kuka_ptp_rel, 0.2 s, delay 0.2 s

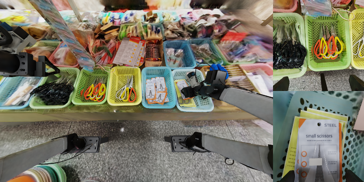R joints -15 83 40 -16 -9 -30, 324 -368 68, 52 3 -85, 27 -96 13, 75. L joints 13 78 99 -85 7 12, 277 353 329, 47 -2 -88, -2 -100 2, 92. Camera 54 -11 575, 46 0 -89, -1 -100 -1

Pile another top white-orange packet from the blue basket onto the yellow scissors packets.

R: PTP_REL {A1 3.60, A2 -1.80, A3 7.61, A4 -10.40, A5 3.23, A6 4.80}
